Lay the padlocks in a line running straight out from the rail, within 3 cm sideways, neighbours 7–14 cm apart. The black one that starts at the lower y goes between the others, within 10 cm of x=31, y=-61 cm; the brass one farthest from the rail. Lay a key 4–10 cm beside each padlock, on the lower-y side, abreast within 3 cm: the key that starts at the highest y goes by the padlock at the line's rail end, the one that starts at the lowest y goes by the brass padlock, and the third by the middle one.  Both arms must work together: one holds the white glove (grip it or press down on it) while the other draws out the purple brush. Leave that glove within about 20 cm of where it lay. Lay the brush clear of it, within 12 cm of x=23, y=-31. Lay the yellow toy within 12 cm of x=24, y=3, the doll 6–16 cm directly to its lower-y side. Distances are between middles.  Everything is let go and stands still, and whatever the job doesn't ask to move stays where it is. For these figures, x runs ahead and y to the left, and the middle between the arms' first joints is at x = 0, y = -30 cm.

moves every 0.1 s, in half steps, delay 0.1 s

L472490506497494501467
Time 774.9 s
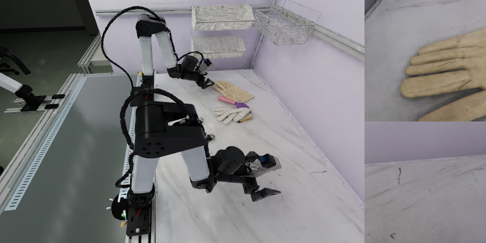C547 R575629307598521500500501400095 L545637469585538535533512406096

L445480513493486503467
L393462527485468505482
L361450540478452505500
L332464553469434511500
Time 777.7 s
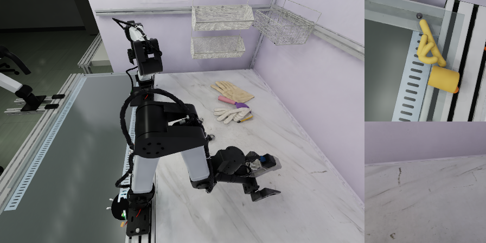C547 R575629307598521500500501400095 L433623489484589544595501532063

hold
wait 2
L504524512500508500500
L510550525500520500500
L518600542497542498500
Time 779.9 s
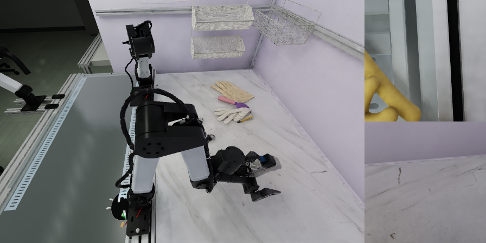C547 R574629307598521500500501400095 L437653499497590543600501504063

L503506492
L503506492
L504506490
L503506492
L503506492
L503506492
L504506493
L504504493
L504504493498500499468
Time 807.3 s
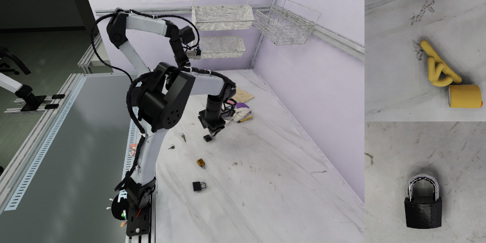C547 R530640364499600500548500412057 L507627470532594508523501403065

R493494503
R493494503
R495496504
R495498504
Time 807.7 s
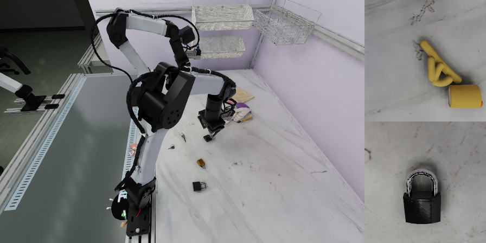C547 R529640364498600499547500412057 L507627470532594508523501403065

hold
hold
hold
hold
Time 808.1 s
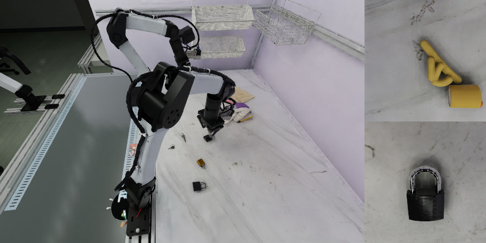C547 R529640364498600498547500412057 L507627470532594508523501403065

hold
R504522505500496500500
R508544510500494500500
R508564510500494500500
R505576508501494498500
R501564503501494498500
R502550501502494497500
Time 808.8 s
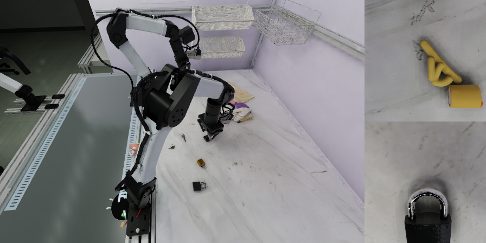C547 R529648365496600497547499412057 L507627470532594508523501403065

R505530503503494495500
R505518503502494497500
R503514499
R499514497
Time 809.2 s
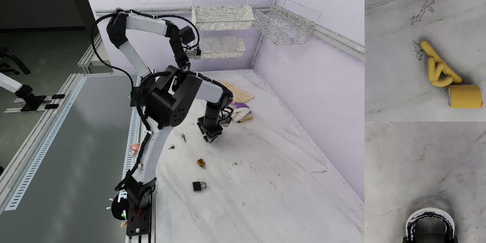C547 R529652365497600498548499412057 L507627470532594508523501403065

R499512497
R499512497
R498510496
R498510496
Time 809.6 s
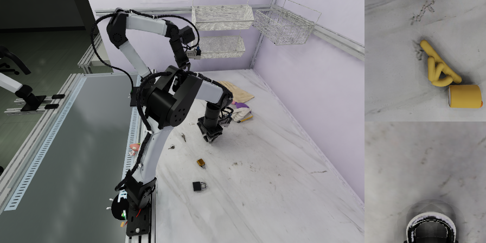C547 R530652366497600498548500412057 L507627470532594508523501403065

R498510496
R498510496
R497510493
R497508493
R499504497
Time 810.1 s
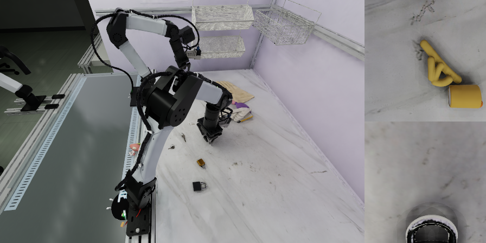C547 R529653365497600498549500413057 L507627470532594508523501403065

hold
hold
hold
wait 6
R499502497500502500465
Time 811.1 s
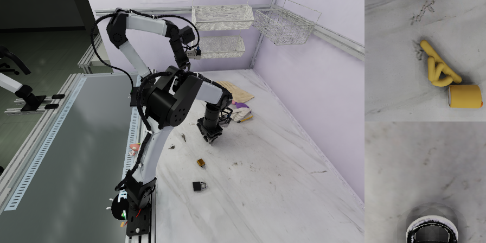C547 R529653365497600498550499413057 L507627470532594508523501403065

R499502497500502500465
R500502493498502499481
R500502493497502501491
R500502493497502501491
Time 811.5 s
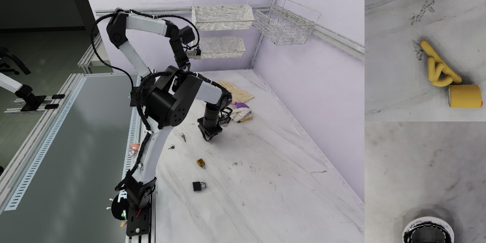C547 R529653366498600499550500414032 L507627470532594508523501403065

R500502493497502501491
R500482493
R500462493
R504440479
R508420465
R512418465
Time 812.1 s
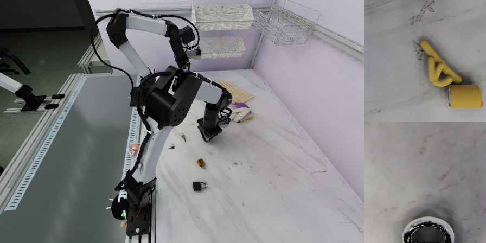C547 R528653364496600495550498414032 L507627470532594508523501403065

R520418465510500495490
R517434480510500495490
R508452491508498495490
R502464501507498497490
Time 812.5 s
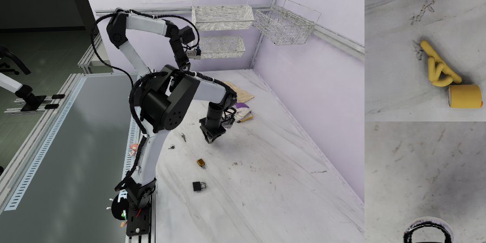C547 R530647358497600495549498413032 L507627470532594508523501403065

R501466506507498497490
R503464507508498498490
R505464508508498498490
R506464509509498496490
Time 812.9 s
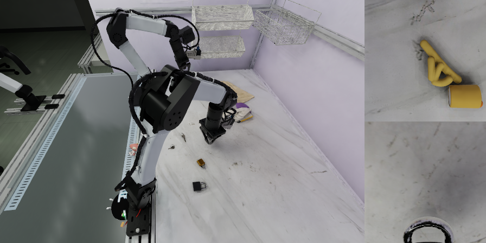C547 R530646357496600495550497413032 L507627470532594508523501403065

R507470511508500495490
R507480511507500497490
R505492508
R501500503
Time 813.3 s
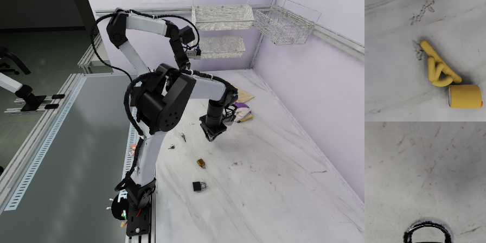C547 R530642358499600497550499414032 L507627470532594508523501403065

R500502500
hold
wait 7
R503502476500504500490
R509500451500508500490
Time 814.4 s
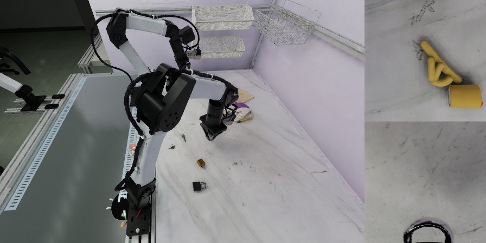C547 R531642358498600498550499414032 L507627470532594508523501403065

R515498405500522500490
R514494372500530500490
R516490354501538498490
R520492352500542496490
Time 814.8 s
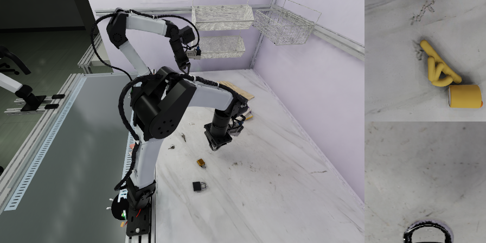C547 R533641342496600498538500407032 L507627470532594508523501403065

R518508355499540497490
R517524360499536497490
R511552396500522500490
R506574433501510498490
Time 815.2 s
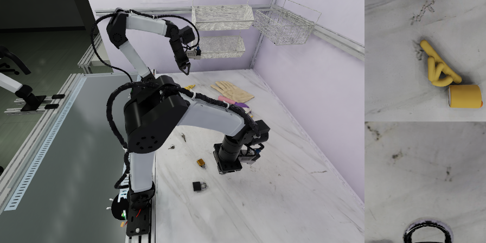C547 R537642317496600499513499401032 L507627470532594508523501403065

R504570474
R502566497
R502548504
R500534504
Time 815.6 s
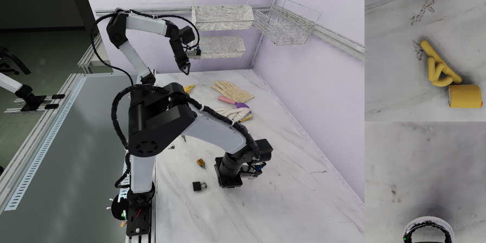C547 R538649311497600499510500400032 L507627470532594508523501403065

R495524504
R492522502
R487524501
R488520500
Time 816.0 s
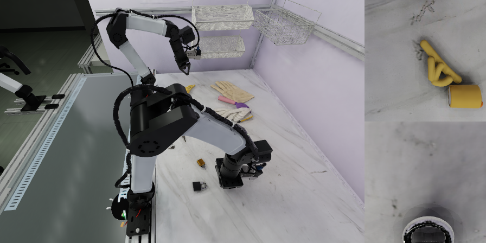C547 R539651312499600500510500401032 L507627470532594508523501403065

R491514499498500503522
R497506501499500502522
R500502500500500500516
hold
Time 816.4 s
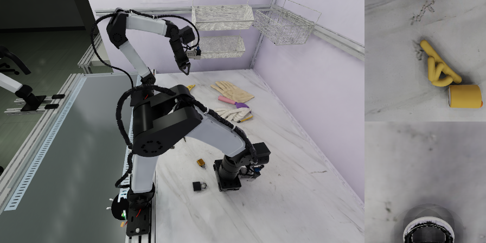C547 R538653311498600499510500401052 L507627470532594508523501403065

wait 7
R496470502
R495440504
R482422524498526499500
R474408545499552494500
R463420559500580493500
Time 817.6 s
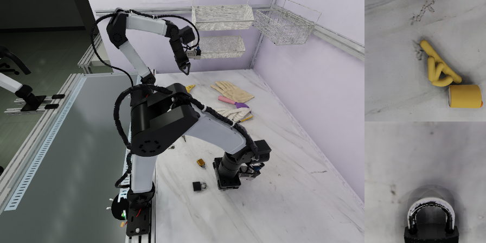C547 R536649313496600499507499400053 L507627470532594508523501403065

R453440560500598496500
R453458556499610497500
R452468555499616497500
R446476556499618497500
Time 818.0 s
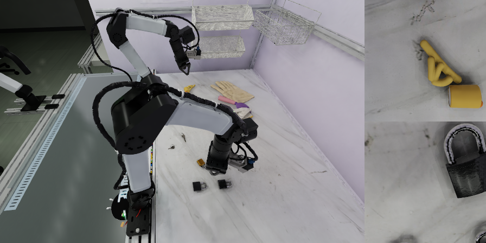C547 R529641324497600499468499405053 L507627470532594508523501403065

R443478556499620497500
R449480551499604497500
R457482546499588497500
R472484525499562497500
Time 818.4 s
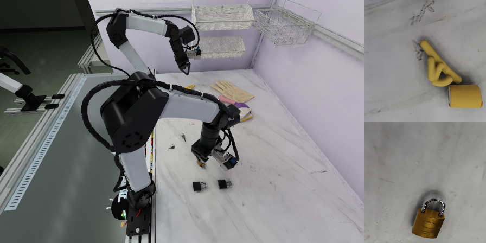C547 R521640334497600499428497431053 L507627470532594508523501403065

R485484509501540498500
R495484497501526498500
R496484495501516498500
R496484495501510498500
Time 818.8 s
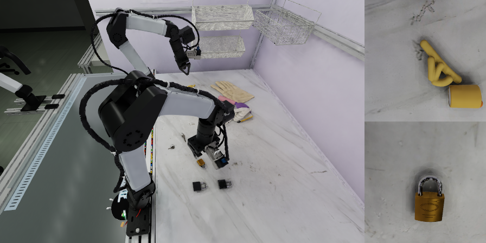C547 R519640337497600499416497445053 L507627470532594508523501403065

R496484495501508498500
R496486495
R498492496
hold
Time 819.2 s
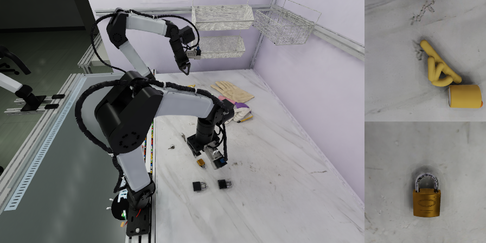C547 R518638336498600500414498448053 L507627470532594508523501403065

hold
hold
hold
R503524495
R506546490501502498500
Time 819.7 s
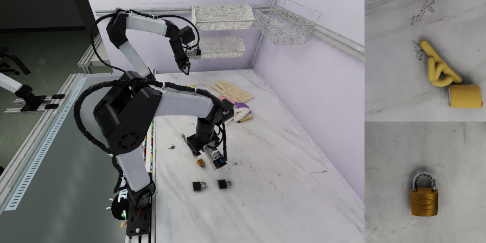C547 R518638336498600499414498449053 L507627470532594508523501403065

R508568491
R514578497
R518568504
R521554508503500495500
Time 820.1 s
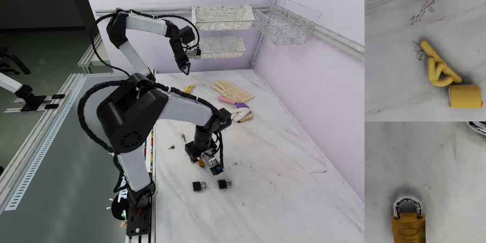C547 R516647333496600498413496450053 L507627470532594508523501403065

R521532511504500493500
R520522510503500495500
R513518506
R509518501
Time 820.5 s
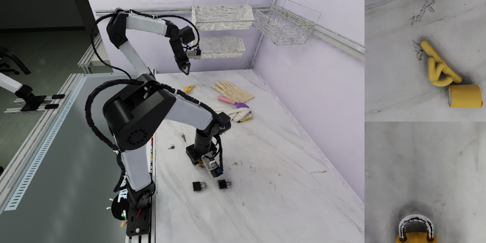C547 R518651334498600500413498450053 L507627470532594508523501403065

R507516500
R506514499
R506514499
R504514498
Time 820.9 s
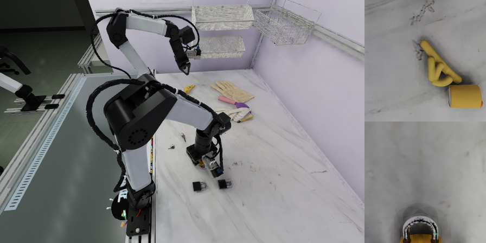C547 R518652335499600500413499450053 L507627470532594508523501403065

R503512499
R503506499
hold
hold
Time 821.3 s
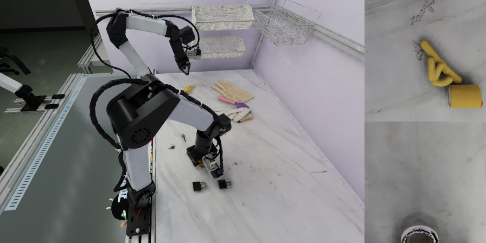C547 R518653334498600500413498451053 L507627470532594508523501403065

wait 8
R502502501501498498461
R502502501499498497461
R500502500500498500479
R497502498497498501491
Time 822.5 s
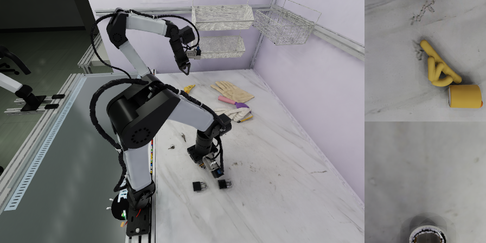C547 R519653335499600500413499451024 L507627470532594508523501403065

R497502498497498501491
R497502498499498502491
R497482498
R498460499
R513440491
R534420488
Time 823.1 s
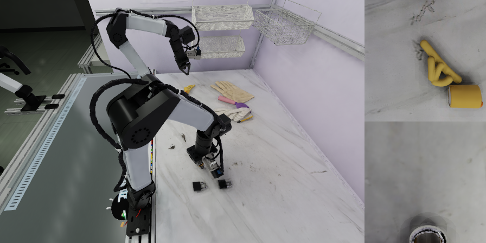C547 R518652334497600499414497450024 L507627470532594508523501403065

R548424488
R544440483
R522462488
R507474493
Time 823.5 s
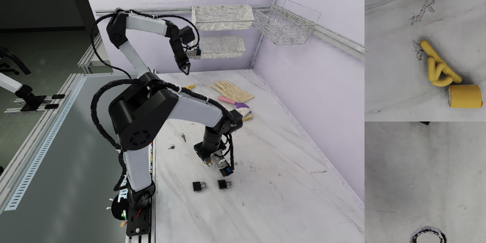C547 R525645332498600500413498451024 L507627470532594508523501403065

R503478499
R505480503
R507480504
R508480505
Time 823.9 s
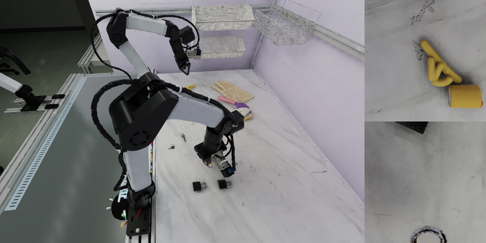C547 R524644331497600499414496450024 L507627470532594508523501403065

R508482505
R507484504
R503490502
R502492501
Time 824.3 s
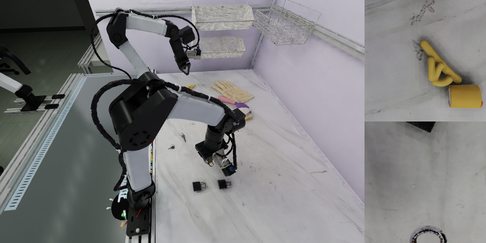C547 R525643332497600499414497450024 L507627470532594508523501403065

R502494501
R502496501
hold
hold
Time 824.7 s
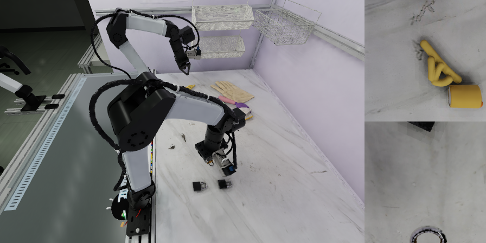C547 R525642332498600500414498450024 L507627470532594508523501403065

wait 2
R522498491500488500490
R545496481500474500490
R570496468500448500490
R578506462498426503490
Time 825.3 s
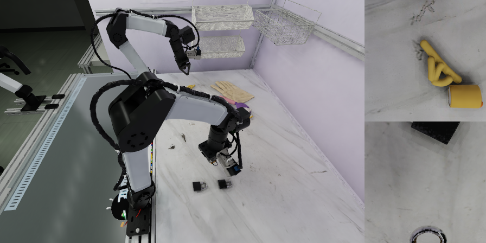C547 R530640330501600501416501445024 L507627470532594508523501403065

R572514460496410507490
R568514463496400507490
R566514463496396507490
R567516464496394507490
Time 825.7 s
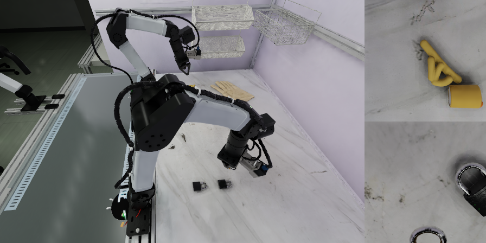C547 R544639324501600501442501418024 L507627470532594508523501403065

R571526462496392507490
R577536461496392507490
R563562464497412508490
R549584471497430508490
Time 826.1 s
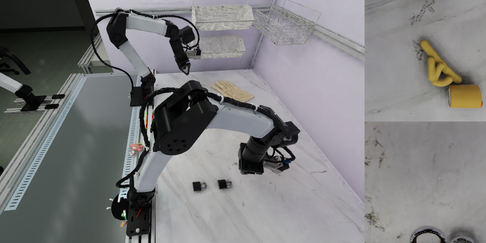C547 R558640318501600500486501401024 L507627470532594508523501403065

R524586484497454508490
R514574497500472504490
R512548503500484500490
R506534501501492498490
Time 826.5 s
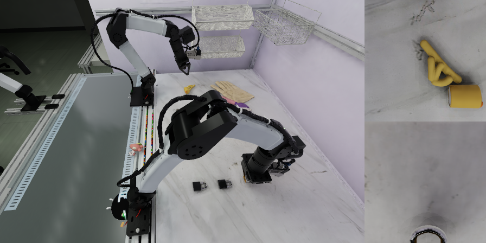C547 R562649315497600499508500400024 L507627470532594508523501403065

R500532500
R496534500
R494532499
R492532497499498506490
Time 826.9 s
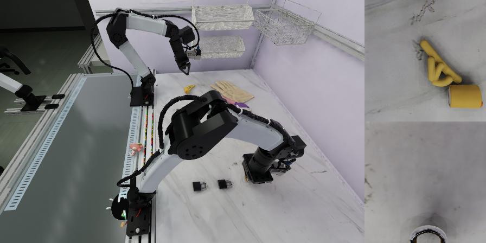C547 R563649315499600500510500401024 L507627470532594508523501403065

R491530499499498506522
R494522499500498504522
R497510501499500502515
hold
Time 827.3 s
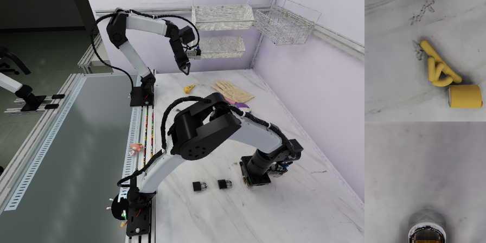C547 R562653315497600499511500401044 L507627470532594508523501403065

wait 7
R500474500
R500446500
R482424529
R461408558501504498500
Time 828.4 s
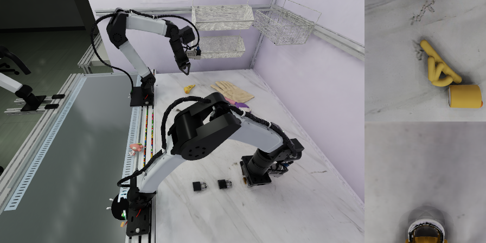C547 R562651315496600499511499401045 L507627470532594508523501403065

R428416596501508498500
R409424627503512495500
R396448635502516497500
R393468629501522498500
